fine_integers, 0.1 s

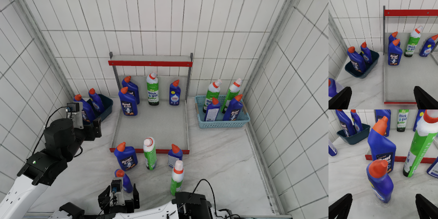R 100 110 175, 91 8 -40, 8 -100 -4, 92. L 302 242 346, 95 -1 -33, -1 -100 -1, 86. Camera -116 -57 900, 65 1 -76, 1 -100 0
10011,10962,17485,-25706,-649,-16739,9220,30153,24215,34569,25557,-218,18218,8642

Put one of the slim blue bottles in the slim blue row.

9644,11546,17053,-25326,-1022,-17597,9220,30150,24210,34869,25329,-142,18406,8548
